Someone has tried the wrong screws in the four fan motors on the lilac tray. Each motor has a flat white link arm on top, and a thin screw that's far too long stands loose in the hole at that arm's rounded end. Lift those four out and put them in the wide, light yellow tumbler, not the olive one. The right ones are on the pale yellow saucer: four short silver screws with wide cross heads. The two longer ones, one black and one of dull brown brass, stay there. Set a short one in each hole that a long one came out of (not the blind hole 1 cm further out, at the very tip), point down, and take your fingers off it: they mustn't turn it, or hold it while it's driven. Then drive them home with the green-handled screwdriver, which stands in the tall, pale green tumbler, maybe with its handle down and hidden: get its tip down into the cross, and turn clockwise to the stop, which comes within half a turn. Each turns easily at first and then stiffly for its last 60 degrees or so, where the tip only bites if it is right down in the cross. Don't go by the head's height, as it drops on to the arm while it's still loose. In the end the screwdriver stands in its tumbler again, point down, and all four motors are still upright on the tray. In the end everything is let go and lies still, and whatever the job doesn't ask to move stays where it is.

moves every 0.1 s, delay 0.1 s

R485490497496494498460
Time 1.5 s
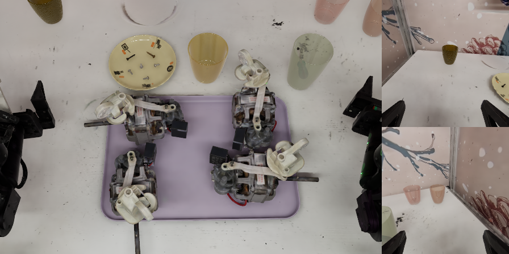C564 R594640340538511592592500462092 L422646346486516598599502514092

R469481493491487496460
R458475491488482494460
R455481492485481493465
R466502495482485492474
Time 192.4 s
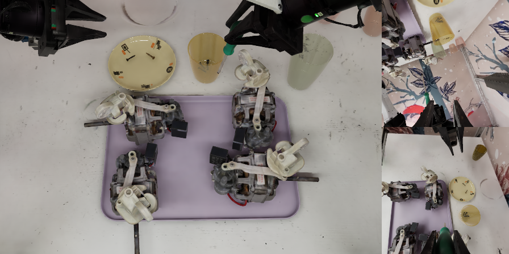C564 R516603341433573514511490599019 L465623359584548526494462592022

R501515494489503492490 L456508520508485510500
R502512494490503493490 L465506518507488508500
R502511496492502494490 L470506516505489507500
R501509497493502495490 L473506514504490506500
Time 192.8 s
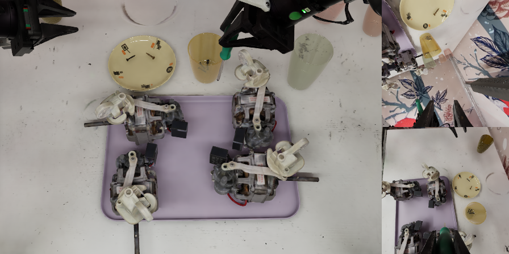C564 R514605342437577510513497599019 L453624363577551539485456589022

R500510498494501495490 L474505512503491506500
R500509497494501495490 L476505511503492505500
R500509497495501496490 L479504510502493505500
R501508496495501496490 L482504509502493505500
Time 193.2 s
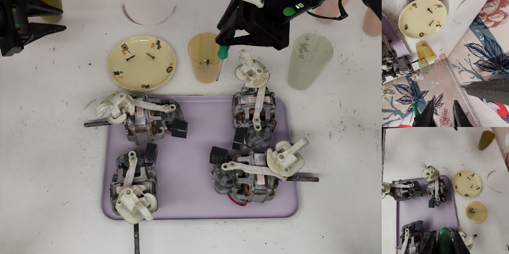C564 R513606343439579509513499599019 L447625365573552544480455587022

R501508496495501496490 L483504509502494505500
R501508497496500497490 L482504509502494504500
R501508497496500497490 L482504509502494504500
R502508497496500497490 L484504508502494504500
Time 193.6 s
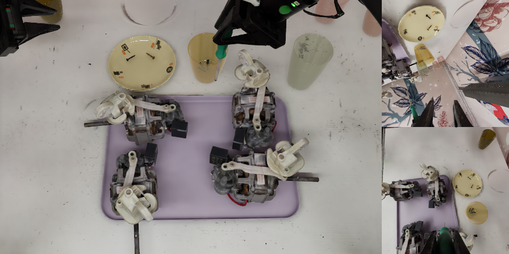C564 R512606343440579509514500599019 L444625365571553546478454586022

R502507497496500497490 L488504507502495504500
R502507496496500497490 L490503507502496504500
R503507495496500497490 L491502507502496504500
R503507495496500497490 L491502507502496503500
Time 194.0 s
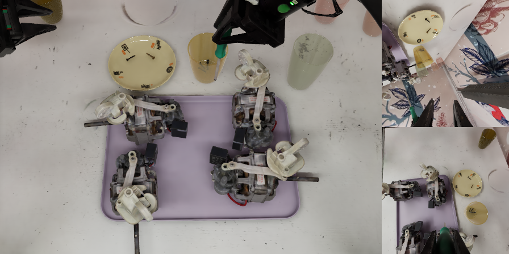C564 R512606344440580508514500599019 L443626365570554548477454586022

R503507495497500497490 L491502507502497503500
R502506496497500498490 L492502506502497503500
R501504497 L495501504501498502500
R501504498 L498501503
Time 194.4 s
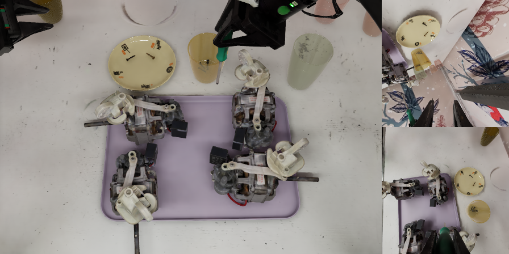C564 R512607343441581507514502599019 L441626367567554550476452584022

R501503499
R500503500
R500502500
R500502500
R500502500
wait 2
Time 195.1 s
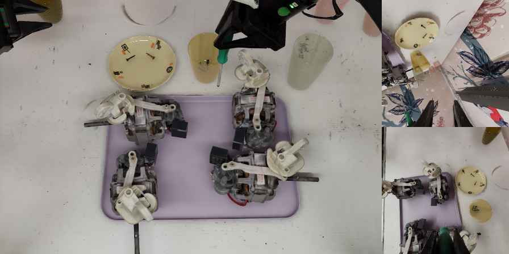C564 R513608343442581506514503599019 L440626367566555551476451584022

hold
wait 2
R512505493505500499490
R523510485509500499490
R531507481513500499490
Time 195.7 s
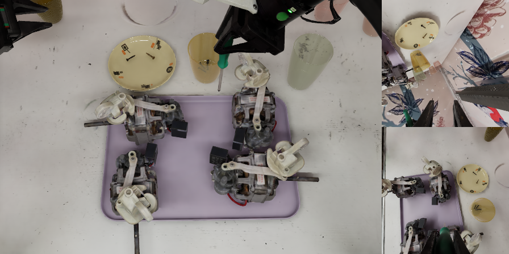C564 R514613341444583503514506599019 L440626367566555551476451584022

R534490486523500502490
R532483495528499503490
R528488497526499503490
R516488504520498502490
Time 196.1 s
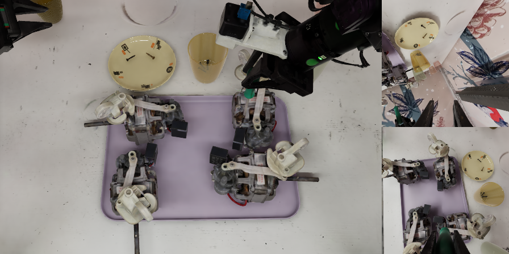C564 R524617331445583511514496599019 L440626367566555551476451584022

R512492505517499501490
R511493504515499501490
R514496499513500501490
R513491499513500501490
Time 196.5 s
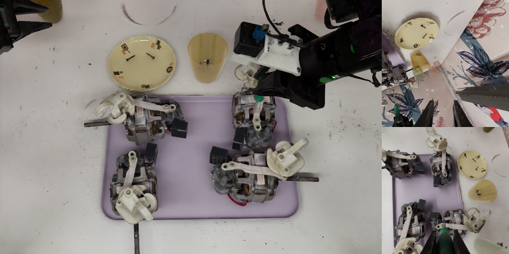C564 R528620330445582518513487598019 L440626367566555551476451584022

R509487502512500502490
R505489502509500501490
R504491501507500501490
R504494499506500501490
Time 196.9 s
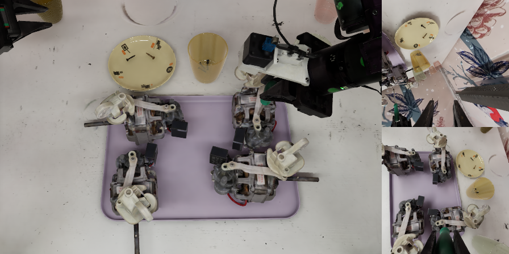C564 R530621329445580522513482598019 L440626367566555551476451584022

R505495497505500501490
R504493498505500501490
R503490500506500501490
R503489502506500501490
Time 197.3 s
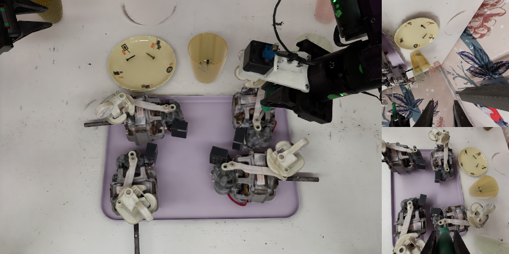C564 R531623327445581521513483598019 L440626367566555551476451584022

R503489502506500501490
R503489502506500501490
R503489502506500501490
R503490502505501501490
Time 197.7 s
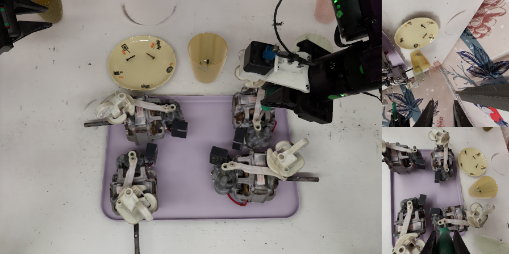C564 R531622327445581522513482598019 L441626367567555551476451584022

R502493502503501501490
R501497502
hold
hold
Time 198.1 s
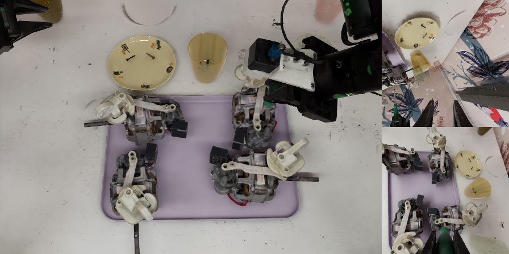C564 R532620327444579525513479597019 L441626367567555551476452584022

hold
R501497508494504502490
R503493515488509504490
R504491521482513506490
R503492519478515508490
R503496514474515509490
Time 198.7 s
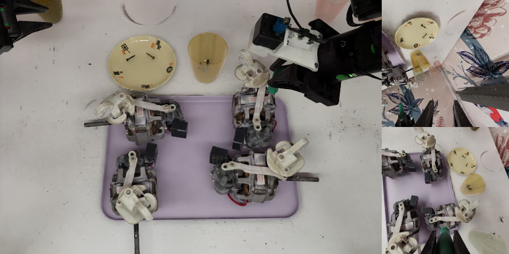C564 R534617334445580525522485596019 L441626367567555551476452584022

R502498511472516509490
R502500510472515508490
R501502508473514508490
R499503502478511506490
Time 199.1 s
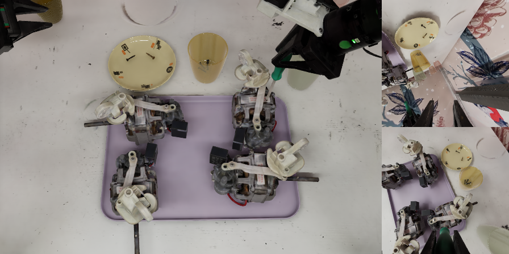C564 R536617342444581518538506592019 L441626367567555551476452584022

R498504500482508505490
R496504499487506505490
R497503502489505505490
R497504502491504504490
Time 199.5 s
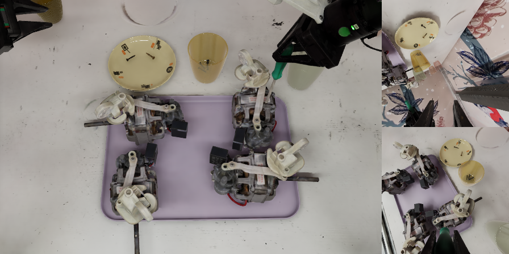C564 R537618344443581513545518587019 L441626367567555551476452584022

R496505501492503503490
R495507497493502503490
R495508496494501503490
R495508496495500503490
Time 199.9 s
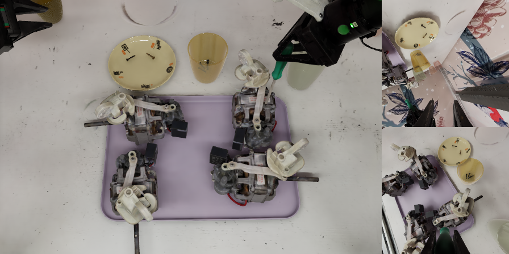C564 R538619345443581512548521585019 L441626367567555551476452584022

R495506496495500503490
R495503496496500503490
R495502496496500503490
R495502496496500503490
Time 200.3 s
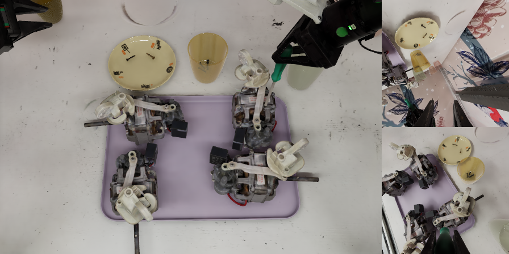C564 R537620345443581511548522585019 L441626367567555551476452584022

R495503496496500503490
R496503496496500502490
R497503497497500501490
R498502498
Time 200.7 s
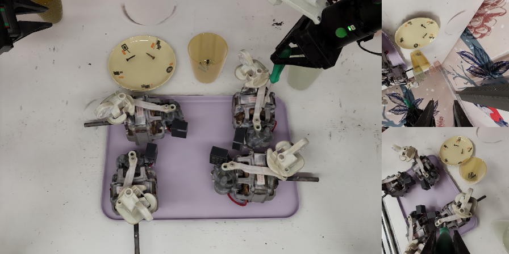C564 R537620345441580510548524585019 L441626367567555551476452584022

R499502499
R500502499
R500503499
hold
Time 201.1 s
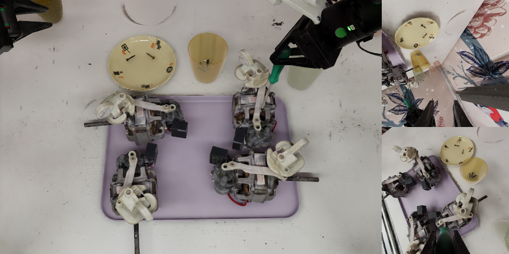C564 R537620345441580509548526584019 L441626367567555551476452584022

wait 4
R499501499
R498501497499499500490
R497502496
R496502495499498500490
R495503494
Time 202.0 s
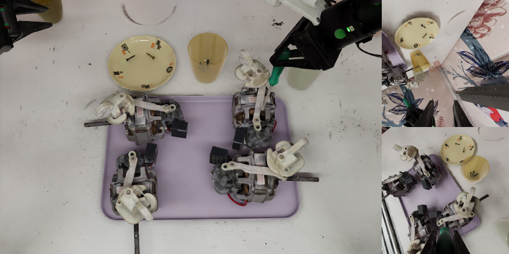C564 R537621344441580508548527584019 L441626367567555551476452584022

R494502493499498500490
R494502493
R495499494500498500490
R496498495
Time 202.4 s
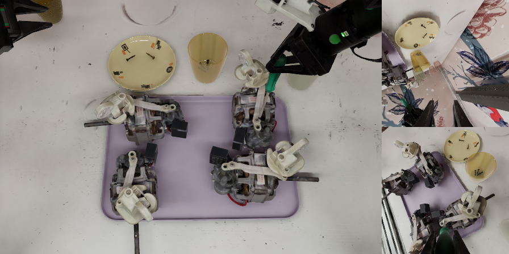C564 R535623342441581505546529584019 L441626367567555551476452584022

R497496497
R498496497
R498496497
R499495498
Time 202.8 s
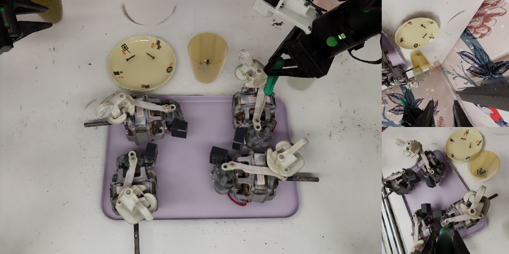C564 R534624342441581504546529584019 L441626367567555551476452584022

R499495498
R499495498
R499495498
R499495498
R499495499
R500495500
R501496501
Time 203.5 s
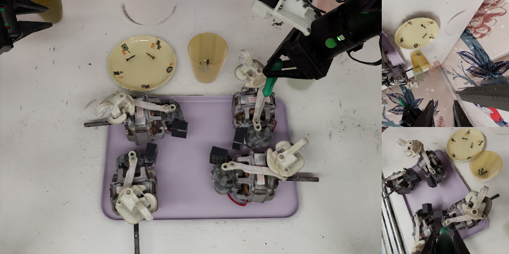C564 R534624341441581504545529584019 L441626367567555551476452584022

R501497501
R500498502
R500499502
hold
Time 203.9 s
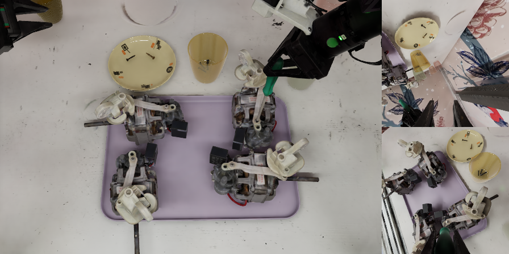C564 R534623341441581505545528585019 L441626367567555551476452584022

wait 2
R501500502
R501500502
R501500502
R502499502
R502499503
R502499503
R502500502
R502501502
R502502501
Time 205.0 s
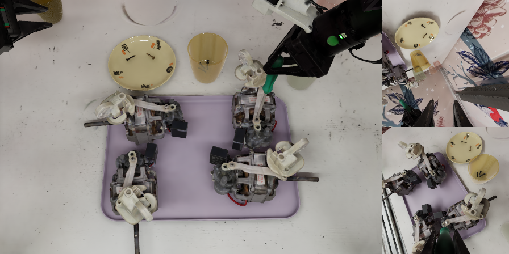C564 R534622341441580505545528585019 L441626367567555551476452584022

R502502502
R502503501
R502503501
R501504500
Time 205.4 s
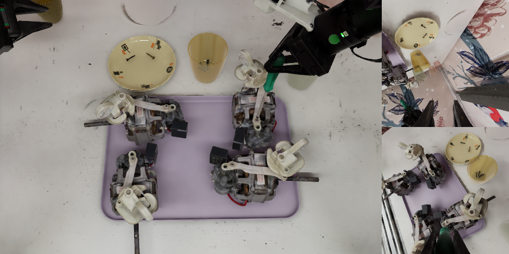C564 R534621342441580506545527585019 L441626367567555551476452584022

R500504500
R500503500
hold
hold
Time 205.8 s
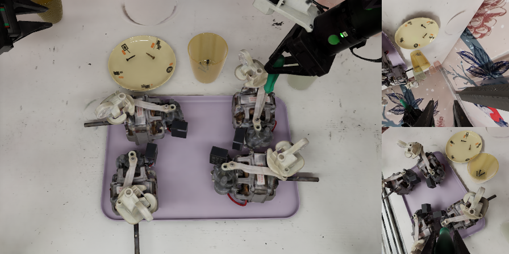C564 R534622342441581505545528585019 L441626367567555551476452584022

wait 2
R500502500
R500504501499501500490
R500506502
R499508502497501500490
R499510502497501500490
R499511502497500500490
R499509502497500500490
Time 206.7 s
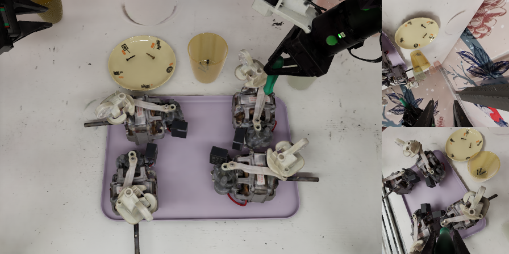C564 R534624342441581503545529584019 L441626367567555551476452584022

R499511502497500499490
R500500500500500500490
hold
hold
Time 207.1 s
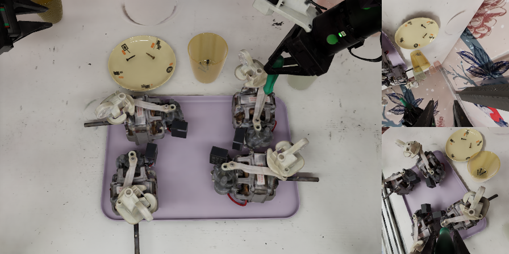C564 R535624342441580503545530584019 L441626367567555551476452584022

hold
R500503501500498500490
R501505502501496499490
R502506506503495498490
R504507510505496497490
R504507508507493497490
R504507507509489497490
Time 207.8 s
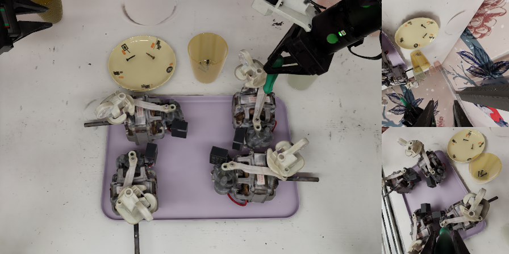C564 R534624343440580502542529586019 L441626367567555551476452584022

R504507508511487497490
R505507510512486496490
R506508514513488495490
R508509519514490494490
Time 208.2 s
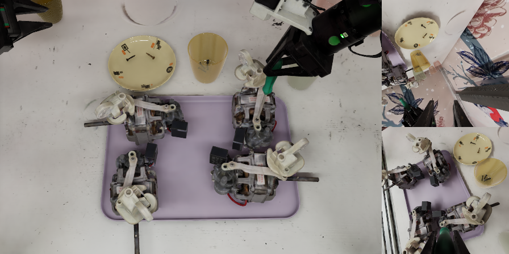C564 R534623341439579499531526591019 L441626367567555551476452584022

R510510523509502494490
R511510526504512494490
R512511529501520494490
R514511531499526493490
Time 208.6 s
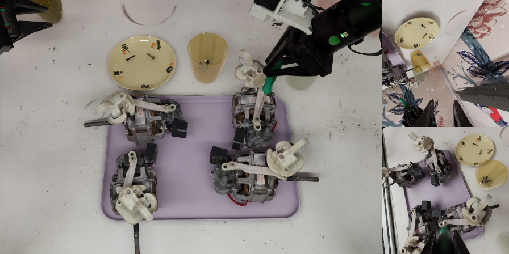C564 R534624342439579499531526591019 L441626367567555551476452584022

R513510530498527494490
R512509527498527495490
R509507521504513495490
R506506515510499495490
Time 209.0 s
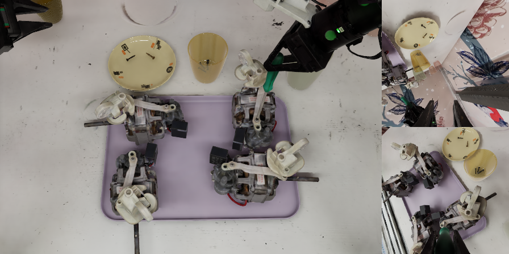C564 R535625344441581503550533580019 L441626367567555551476452584022

R507507511514488494490
R509508509517481492490
R513511503515478491490
R516514499513478489490
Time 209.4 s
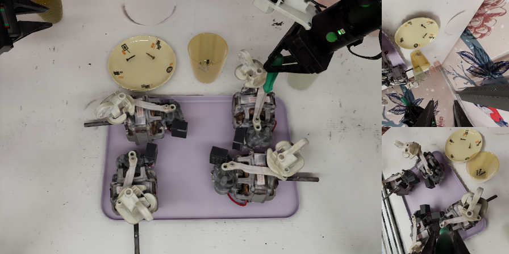C564 R535624343440580502543530585019 L441626367567555551476452584022

R517515507508492489490
R518515516503506489490
R516513526501517491490
R514510533500524493490
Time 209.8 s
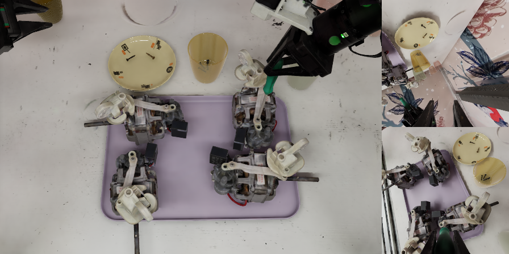C564 R534624342439579500535527590019 L441626367567555551476452584022

R513509530500523493490
R511509526501519494490
R511509519507506493490
R510509514512493493490
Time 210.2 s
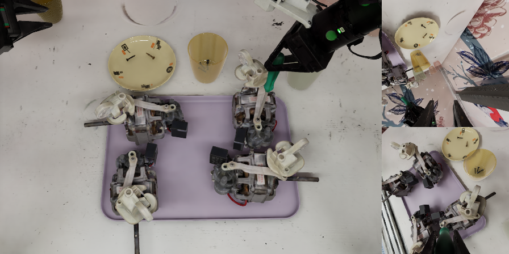C564 R535625344441581503549533581019 L441626367567555551476452584022

R509509508511490494490
R508510504508490494490
R508511502506492494490
R508511501504494494490
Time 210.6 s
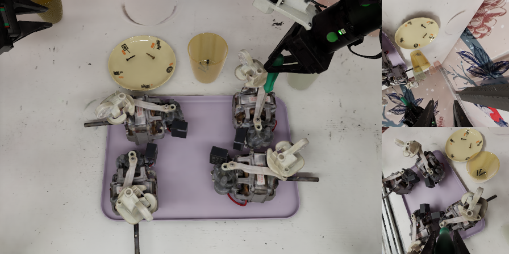C564 R535624343440580502543530585019 L441626367567555551476452584022

R508512499502495494490
R508512498500496494490
R508513496495502494490
R507515494491507494490
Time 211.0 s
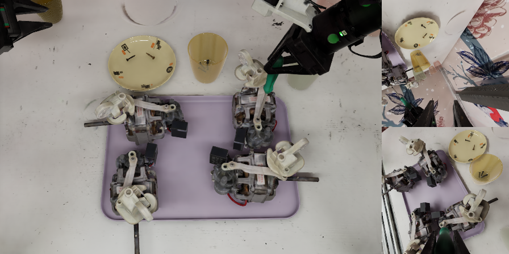C564 R534624343440580501539529587019 L441626367567555551476452584022

R508515495491508494490
R508515495492507493490
R507515495493505494490
R507515494494504494490
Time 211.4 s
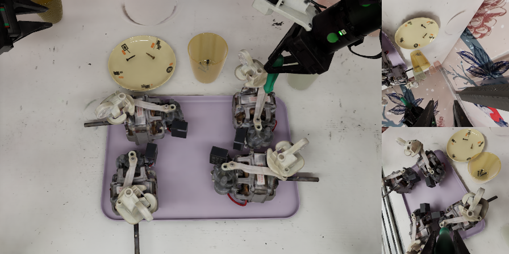C564 R535624343440580502543530585019 L441626367567555551476452584022

R507515494494503494490
R507514494494502494490
R507514494495502494490
R507513494495502495490
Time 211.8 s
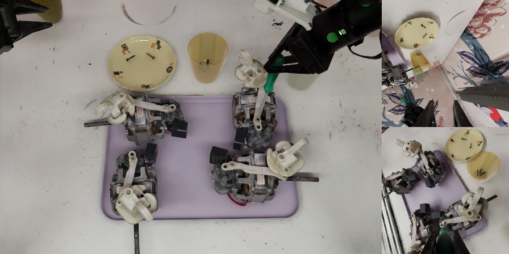C564 R535625343440580502544531584019 L441626367567555551476452584022

R505513489499501493490
R504512483504500492490
R504512481508501491490
R504513481511501489490
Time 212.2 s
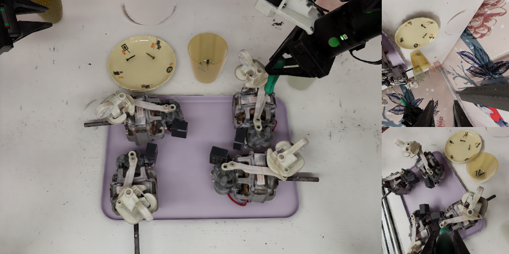C564 R535624342440580507545526586019 L441626367567555551476452584022

R504514482511502489490
R505515484512503490490
R507517483510505490490
R508519481508507491490
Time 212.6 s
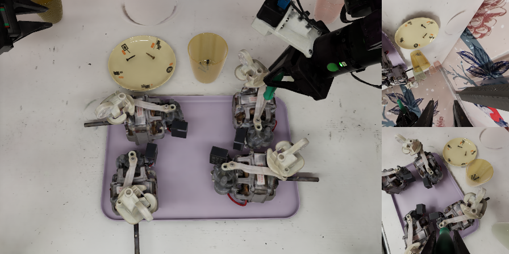C564 R534623336443580521545509589019 L441626367567555551476452584022

R510521485501515491490
R511523488495522492490
R513523492491528493490
R515524493489532493490
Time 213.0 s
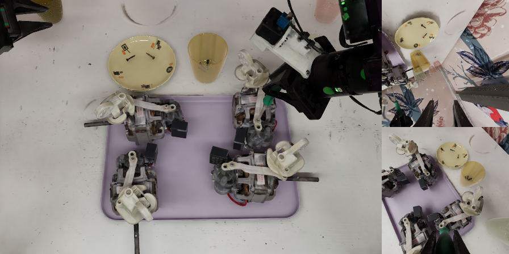C564 R533623333447578534554499584019 L441626367567555551476452584022

R516525492489532493490
R516526491489532493490
R517526489490532493490
R518527489490532493490
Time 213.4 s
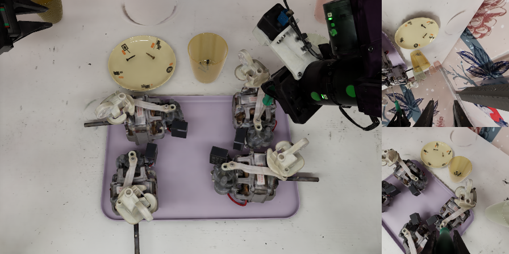C564 R534623333457578546573500568019 L441626367567555551476452584022

R518527488490531493490
R518527488489531493490
R518526487490531493490
R518526487490530493490
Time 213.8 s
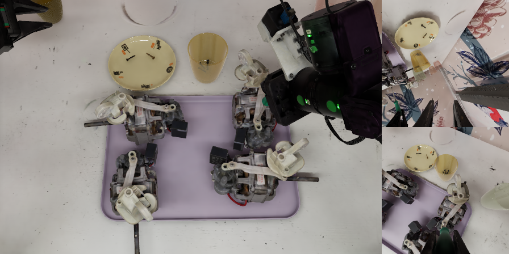C564 R534623333470578556588501547019 L441626367567555551476452584022

R518525486490530493490
R518524486490530493490
R517523487490530493490
R516523486490529494490
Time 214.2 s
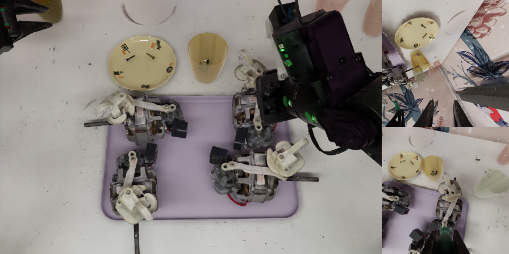C564 R535623333484577562597502522019 L441626367567555551476452584022

R516522486490529494490
R515521485490529495490
R514520485490528495490
R513519485491528496490
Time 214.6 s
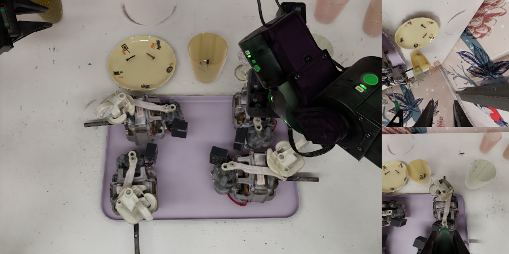C564 R535623333500578563600503496019 L441626367567555551476452584022

R500500500500500500490
R500500500500500500490
R499501499499497500490
R500502498
